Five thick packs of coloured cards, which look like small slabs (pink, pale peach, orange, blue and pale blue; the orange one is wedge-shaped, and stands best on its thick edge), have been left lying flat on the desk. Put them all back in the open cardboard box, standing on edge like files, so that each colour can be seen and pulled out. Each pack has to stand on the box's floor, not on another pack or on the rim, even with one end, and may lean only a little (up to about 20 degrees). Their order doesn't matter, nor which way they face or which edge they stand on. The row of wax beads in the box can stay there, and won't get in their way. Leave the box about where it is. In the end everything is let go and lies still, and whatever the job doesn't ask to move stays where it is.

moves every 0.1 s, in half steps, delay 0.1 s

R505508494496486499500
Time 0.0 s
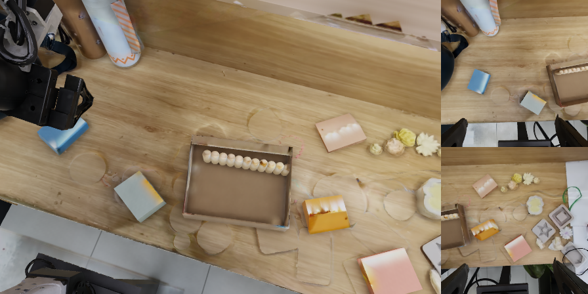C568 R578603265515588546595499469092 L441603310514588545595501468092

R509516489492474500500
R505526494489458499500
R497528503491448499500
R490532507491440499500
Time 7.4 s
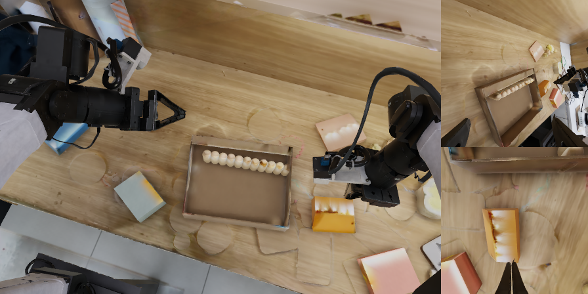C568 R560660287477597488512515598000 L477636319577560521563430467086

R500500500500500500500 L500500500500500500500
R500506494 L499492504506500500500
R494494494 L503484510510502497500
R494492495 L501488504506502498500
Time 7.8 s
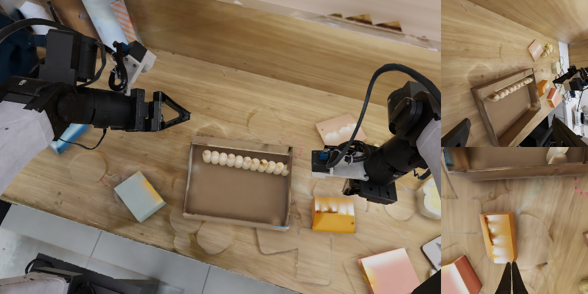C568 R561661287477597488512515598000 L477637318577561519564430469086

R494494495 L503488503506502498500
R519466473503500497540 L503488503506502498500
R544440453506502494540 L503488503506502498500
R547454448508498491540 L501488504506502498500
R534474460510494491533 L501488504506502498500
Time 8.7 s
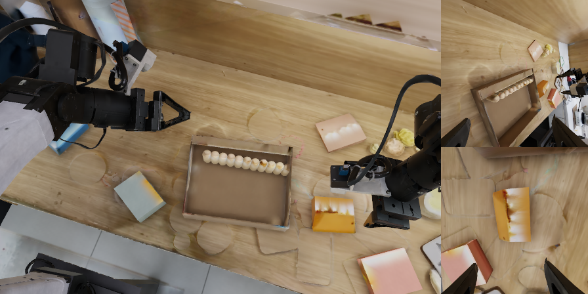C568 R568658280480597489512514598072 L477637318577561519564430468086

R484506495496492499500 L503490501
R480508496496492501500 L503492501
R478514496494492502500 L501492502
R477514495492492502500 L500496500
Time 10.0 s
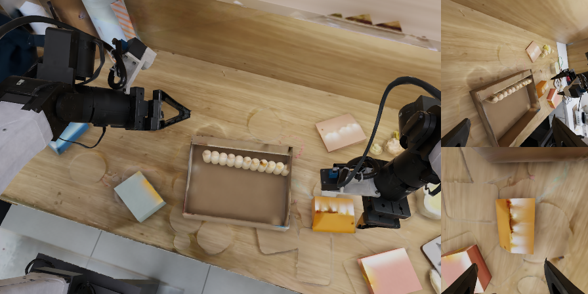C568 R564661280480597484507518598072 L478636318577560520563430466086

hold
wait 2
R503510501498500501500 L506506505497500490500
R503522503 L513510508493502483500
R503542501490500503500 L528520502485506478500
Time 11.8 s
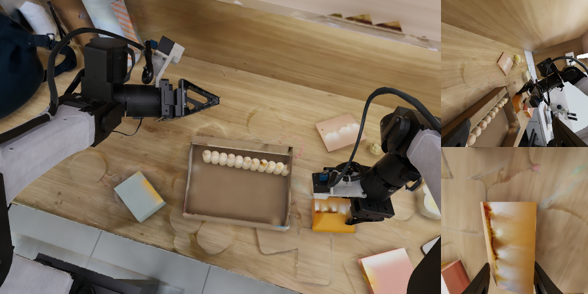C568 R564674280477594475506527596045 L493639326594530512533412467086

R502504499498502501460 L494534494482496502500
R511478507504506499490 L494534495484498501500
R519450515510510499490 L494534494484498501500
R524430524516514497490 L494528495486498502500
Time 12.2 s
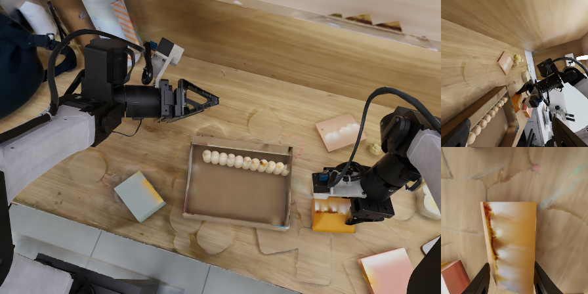C568 R564674280477594474506528596045 L493641325594531512533410471086

R514410531523528499490 L495516497492498500500
R497394530526540502490 L497508499
R469386535525542507490 L497506499
R449390543526540509490
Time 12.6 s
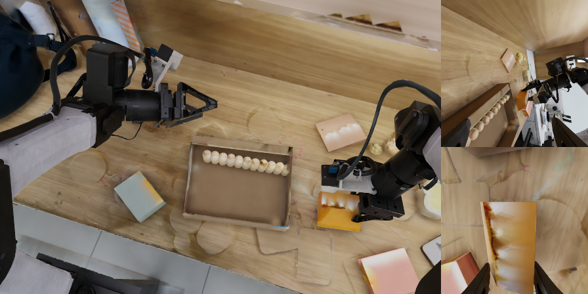C568 R565665281474595482518524595045 L492643325594532511534409475086

R435400546523536512490
R446420534518526511490
R441422539518528511490
R437420545521534512490
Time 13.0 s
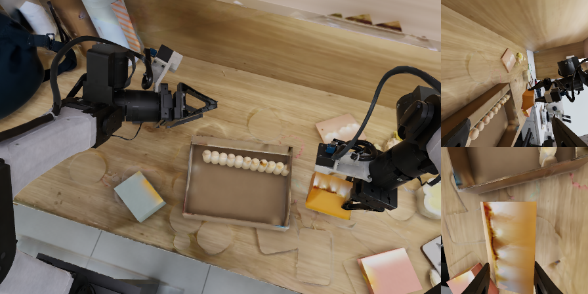C568 R558658286469594489531521593045 L492643325594532511534409474086

R429414549521536514490
R422412552522538516490
R419414557522540518490
R418418553519540521490
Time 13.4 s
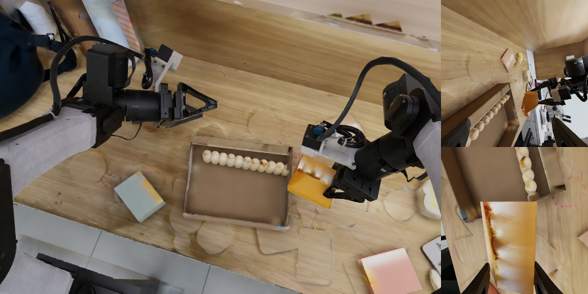C568 R547653291464593498544519588045 L492643325594532511533409474086

R413430544513542523490
R407440537510544524490
R416446526505538524490
R414448521502538527490
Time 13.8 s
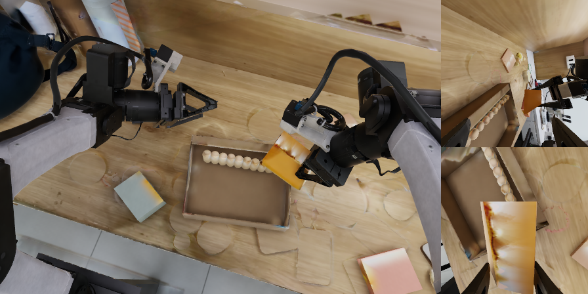C568 R535650298458590508557519580045 L492643325594532511533409474085

R417450528505540528490
R417446528506538525490
R416456526500536527490
R419470528496536528490
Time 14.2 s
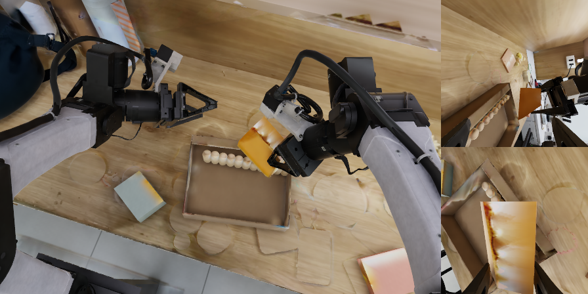C568 R523650305453586518568523570045 L492643325594532511533409474085

R419482529494536527490
R417486528492540530490
R417490528491540532490
R437492513488534529490
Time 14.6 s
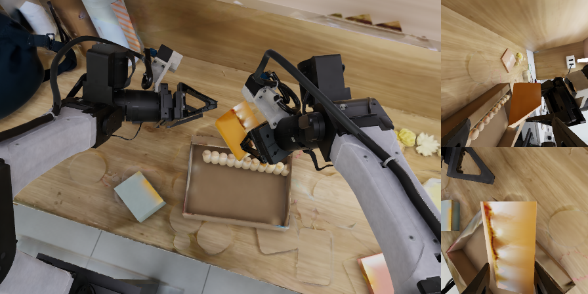C568 R511650312448580529576529558045 L492643325594532511533409474085

R450474509493532531490
R459460509502532533490
R464448505505528530490
R473452494501518523490
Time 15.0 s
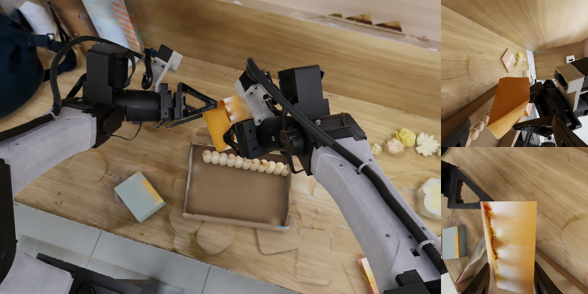C568 R505653314444575536581539544045 L492643325594532511533409474085

R482452495501510516490
R487460498502504512490
R489466497503502510490
R489472497504500507490
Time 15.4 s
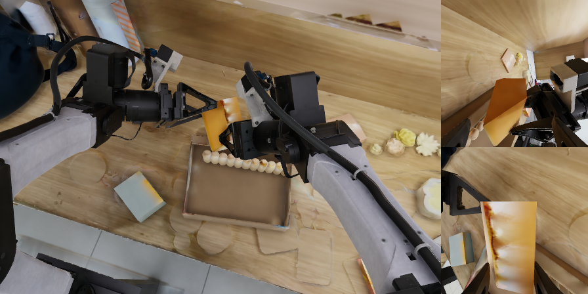C568 R504653314444574536581543539045 L492643325594532511533409474085

R489478497502500508490
R489482499502498508490
R487482500502498508490
R487482500502498508490
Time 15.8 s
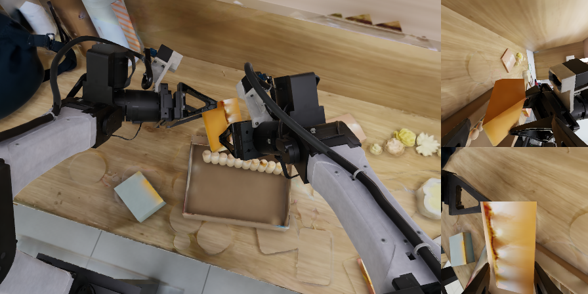C568 R504654314443574536581543539045 L492643325594532511533409474085

R489480499504498505490
R489480499504498505490
R489478499504498507490
R489478499504500507490
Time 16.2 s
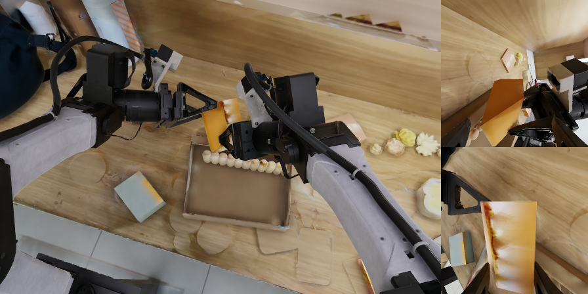C568 R504654314443574536581543539045 L492643325594532511533409474085

R491480499502500506490
R493482498
R494480500
R496482501
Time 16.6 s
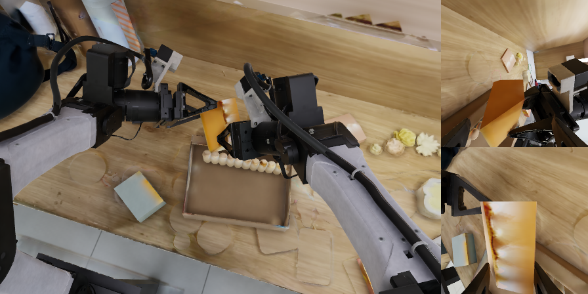C568 R502654314442573536580545538045 L492643325594532511533409474085

R498482501
R501484502
R501484502
R501488502
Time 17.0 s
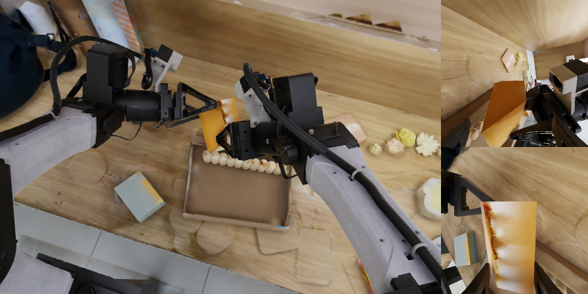C568 R502653314441573536580546539045 L492643325594532511533409474085

R501492504
R501496504
R501496504
R499496504
R499496504
R499496504
R501496504
hold
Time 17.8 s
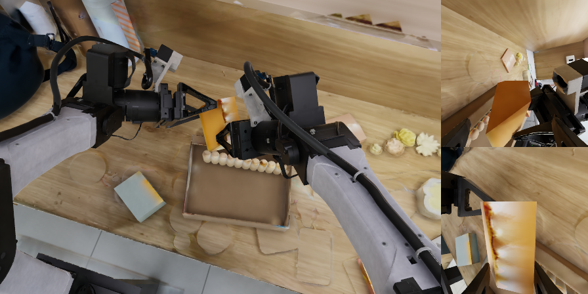C568 R502652314441572536580545539045 L492643325594532511533409474085

hold
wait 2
L515502500497502499500
L527504500
L540510500495502497500
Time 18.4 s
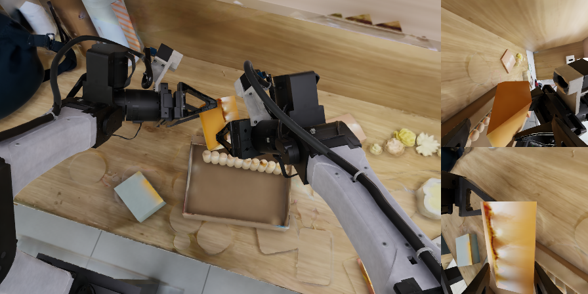C568 R502651314441572537580545539045 L493643326594531512533410472085

L548514500492500500500
L543518497490498501500
L534516500490496503500
L516512505492494502500
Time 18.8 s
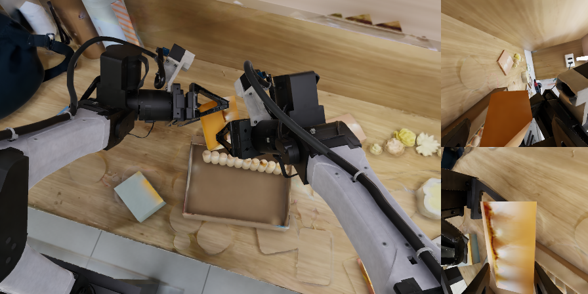C568 R502651314441572537580545539045 L499644326595529510531409471085

L504510507492494502500
L502508506492494502500
L504506505494496502500
L505506503494496502460
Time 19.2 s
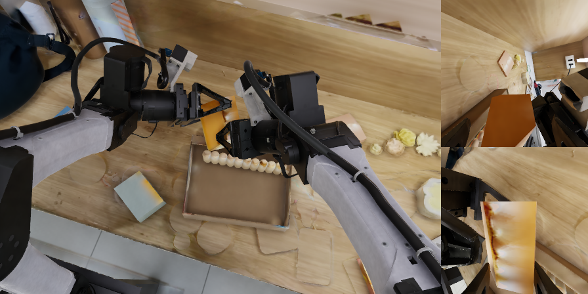C568 R502651314441572537580545539045 L499645326595529511531409472085

L505506503495496504460
L505504503495496504460
L505504503495496504460
L503504503496496501460
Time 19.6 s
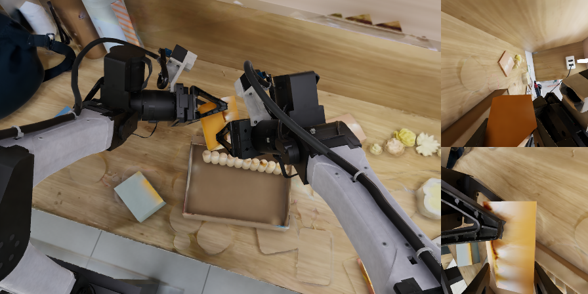C568 R502651314441572536580545539045 L499645326595530511531409473043

L503504503496496501460
L503502501496498501460
R500500500502500499528 L503502501
R500500500502500499528 L503502503
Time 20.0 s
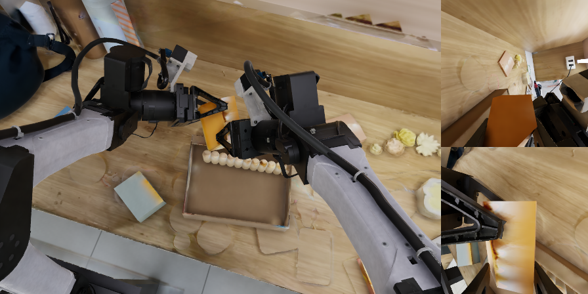C568 R502651314441572536580546539048 L499645327595530512532409474043

R500500500502500499523
L501494497
L503490495504504499490
L503490495504504499490
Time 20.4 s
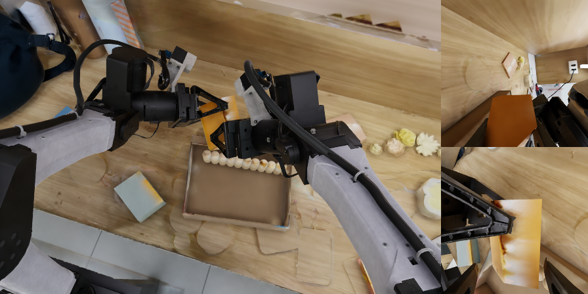C568 R502651314441572537580545539071 L499647327594532513534409478043

R519482494502502499500 L503490497505504496490
R538460488504504499500 L502488499505504496490
R543450484504504501500 L501490497506504498490
R547440490506506500500 L501490497506504498490
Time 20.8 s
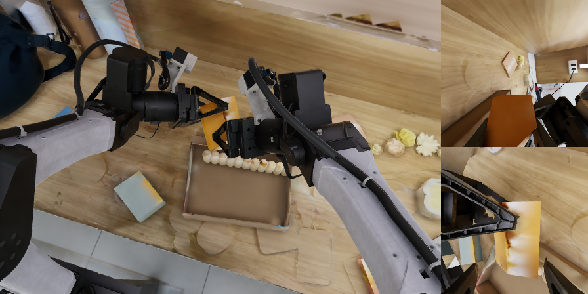C568 R506645313442571540581544539071 L499647327594532513534409477043

R543440491506504500500 L500492500
R538440494506504500500 L500492500
R544474495497514499500 L510466497507504508490
R553514490484526497500 L521440493511506515490
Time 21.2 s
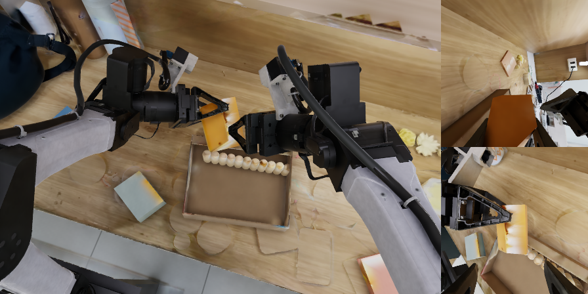C568 R512635312444569545582543536071 L499647326594533510535409479043

R543534491480524496500 L521432500521504512490
R552546507475534495500 L512442505524502518490
R560550523473542494500 L498478501511496528490
R571556526470552492500 L497496497506496534490
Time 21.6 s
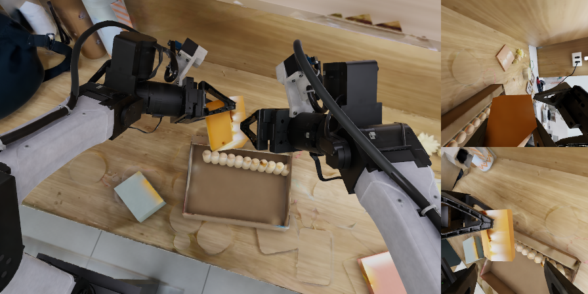C568 R518636312450573547587544523071 L502640323590543506543413477043

R576558529470556491500 L497494497511496534490
R577560524470558491518 L497490497511496536490
R577558524470560491518 L494490494511496536490
R579558524470560491509 L493492492509496537490
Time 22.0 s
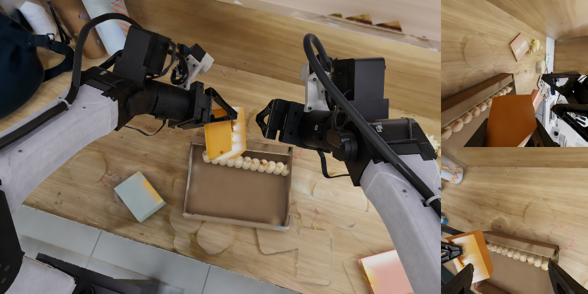C568 R527640316465580550591542495089 L502641318581559502558421480043

R579560524470560491500 L491496490508496537490
R581560523472560490500 L493512490504496541490
R581560523472560492500 L492530488499496544490
R580562521472560492500 L489532485499496544490
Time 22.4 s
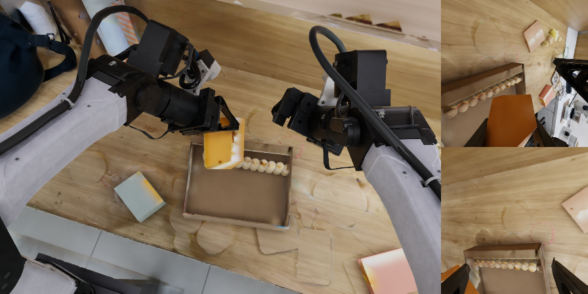C568 R536645319481586547587538467090 L502642313567574499572434480043

R579562519472560490500 L489534485497496545490
R579564517472560490500 L486532483497494545490
R579562517474560489500 L489528485499494542490
R583562518474560489500 L487528485497492543490
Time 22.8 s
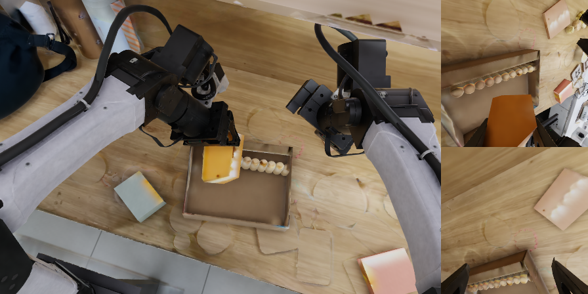C568 R545651323495592540575530441090 L501645307551586495584449480043

R588564514476560489500 L486528488497490543490
R583560510474560489500 L490524482497492545490
R574554502471560488500 L492518475496496547490
R564552503473560487500 L492520482498496547490
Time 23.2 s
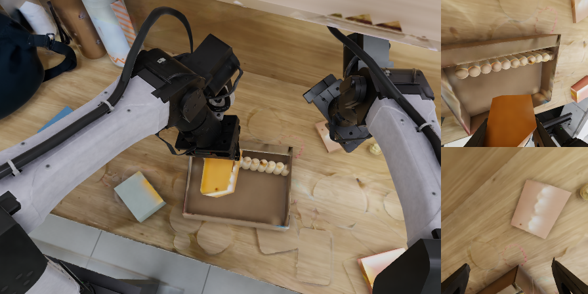C568 R555655325507596527557519420090 L501647300531594489592467480043

R558554505475560487500 L489526493499492544490
R533562504479548488500 L487532504502490539490
R512566505484534488500 L487534510503490535490
R497562499484524490500 L485530513503492530490
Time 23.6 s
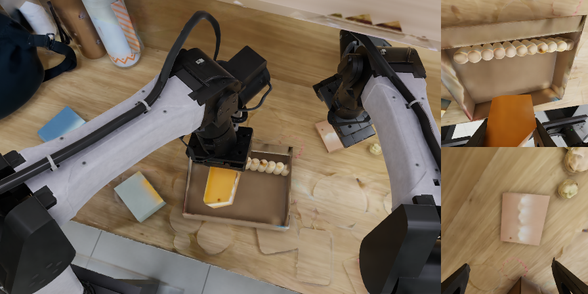C568 R559660327515597517538510408090 L502650297515598486596482479043

R496556493487514492500 L480530517503490524490
R497552490487508492500 L476528518503488518490
R505552488487506493500 L472526519502488514490
R508556485487504492500 L469528516500488515490
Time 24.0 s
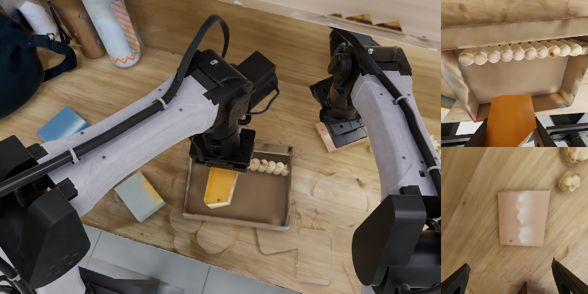C568 R558662327517597515533509406090 L501651298510599486597487481043

R507560483485504492500 L469532514500488515490
R507564477483504493500 L465536515500488515490
R505566475483502493500 L463538516498486515490
R505564475481502493500 L464534513498488513490
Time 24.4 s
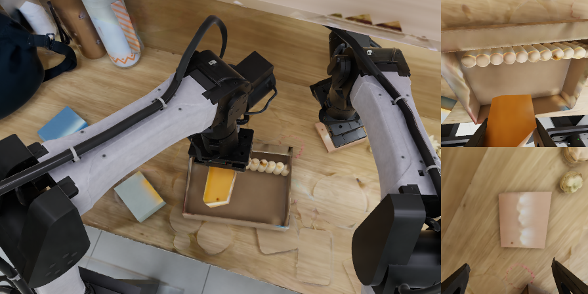C568 R558663328518597515533509406090 L500653298510599486598488482043

R505556477484502495500 L468530512500488513490
R506552479484502495500 L471528509500490513490
R506552479484502495500 L475524508500492513490
R506552479484502495500 L475522508500492513490
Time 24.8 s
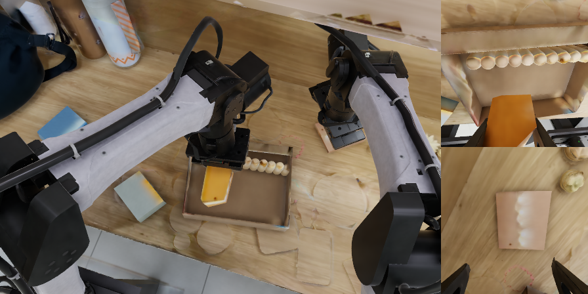C568 R558664327518597515533509406090 L499654299510599486598488483043

R506552479484502495500 L475522508500492513490
R505544482486502494500 L479520507499492511490
R502526487490502495500 L485516505499494509490
R502508493 L492508502
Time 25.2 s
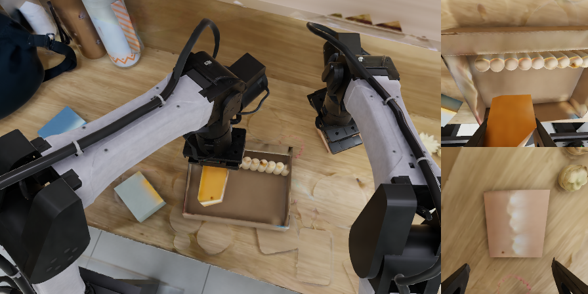C568 R559670325520598509532502405090 L497656300505599486599493486043

L496504501
hold
hold
hold
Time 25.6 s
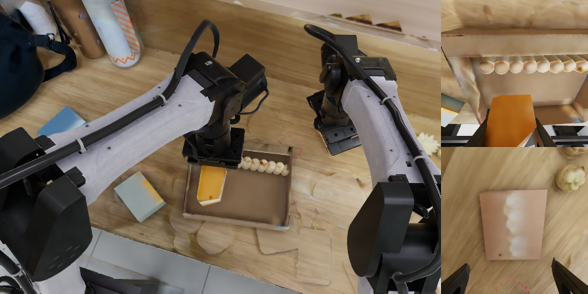C568 R559670325521598508532501405090 L496657300504599486599494487043

hold
R498510501 L501506497
R501522502498500501500 L502510499498498501490
R500538500494500502500 L504522499495498504490
R501548502494500502500 L506532500493498504490
R501540504 L507548502492500507490
R499528504499500503500 L509556503492500507490
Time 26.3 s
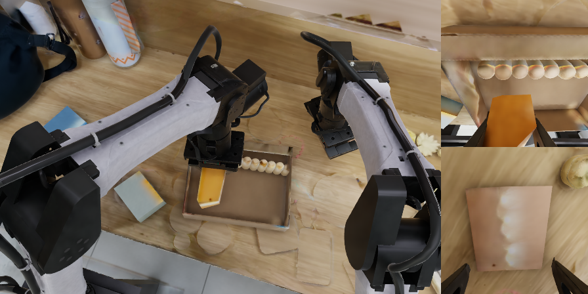C568 R559677324521598504532497405090 L496662300500598482599497488043

R501514502 L508556504492500507490
R501508504 L507552502494500506490
R499506504 L507538502
R499506504 L507528502498500501490
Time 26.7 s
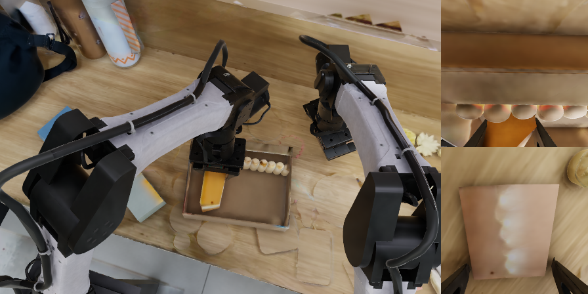C568 R559678324521598503532497405090 L496672300496597478599501488043

R499506504 L504514501
R499506504 L504508501
R499506504501500502460 L506508500
R499506504501500502460 L504508501
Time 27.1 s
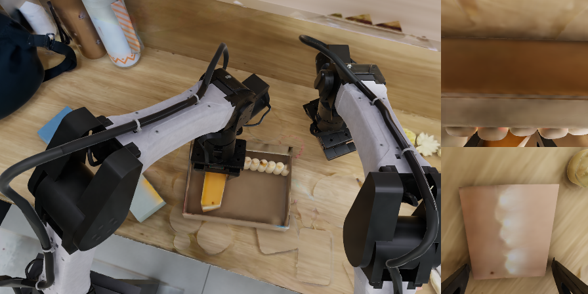C568 R559678325521598504532498405072 L496672300496597478599501488043

R500506500498500501460 L504508501
R500506500498500501460 L504508501
R500504500498500501460 L504508499
R499504498 L504508501498500501519
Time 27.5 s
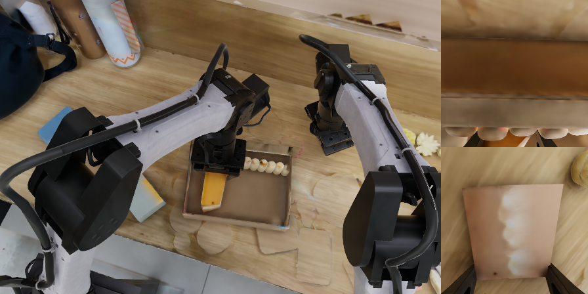C568 R559678325521598504531498405072 L496672300496597478599501488043

R499504498 L504508499498500501519
R499504498 L504508501498500501517
R499504498 L507488502
R499504498 L508480504505500494500
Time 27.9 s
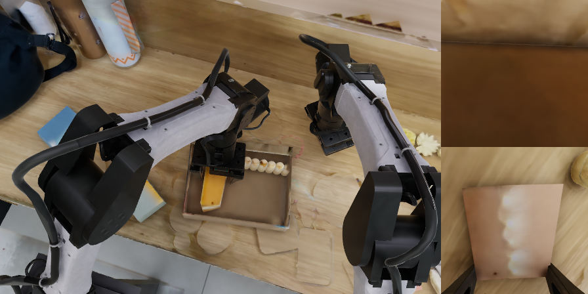C568 R559678325521598504531497405072 L496676300494597475599504488061

R499504498 L508482504505500494500
R499504498 L508482504505500496500
R499504498 L506482505
R499504498 L506482505
R511468496505500503490 L504464505506500494500
R522432497510500505490 L503450503508500491500
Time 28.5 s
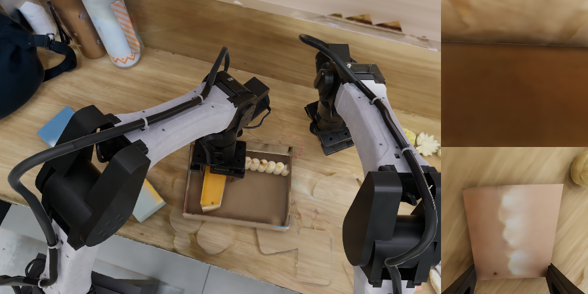C568 R559678325521598504531497405072 L496674301496597477599502489061

R506412486520490517490 L503450503508500491500
R493390479531482526490 L500458500506502494500
R467382468534476527490 L496468495503502497500
R445380471535474525490 L496474493501502497500
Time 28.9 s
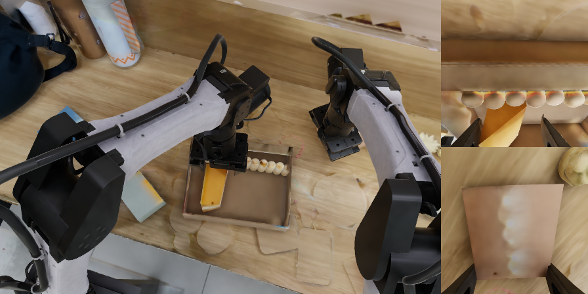C568 R559675321511599508534503406072 L497666302501598483599497489061

R433388466532472521490 L494474494503502497500
R446408475526478515490 L496480495
R442414470528476516490 L494476494501502497500
R442414462531476520490 L493472492501502497500
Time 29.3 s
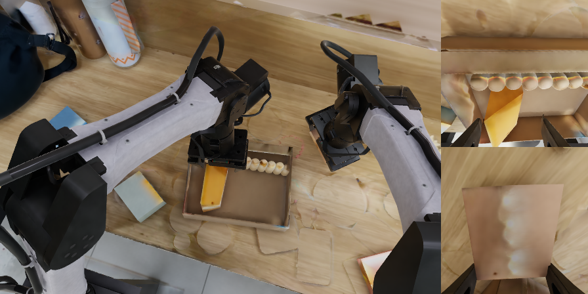C568 R551666314497598518543518411072 L497661302504599486599495489061

R440410450532476521490 L494466494505502496500
R436404451534474523490 L497464490501504491500
R431410448537474524490 L496468489498506488500
R433418448535474525490 L500474485494508487500
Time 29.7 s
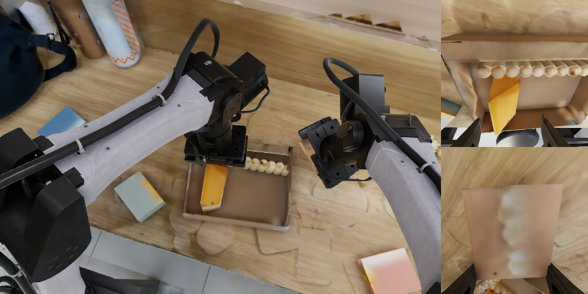C568 R543660305484595527548532418072 L498655301509599489599490488061

R432424444533474525490 L500476481491510486500
R430426442533472525490 L501476477490512482500
R432428442533474525490 L505474475492512482500
R431426440535474525490 L510474463490514482500
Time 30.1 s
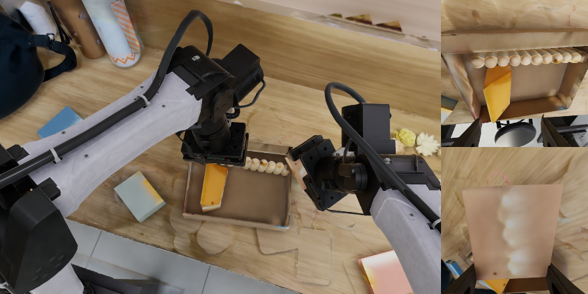C568 R533655295469589534550546427072 L499649300518598488597481485061

R431426440535474525490 L514478450488516483500
R430426438537474524490 L518480442486520483500
R430434436535474525490 L520478435488520481500
R428444430534474527490 L525474432489522478500
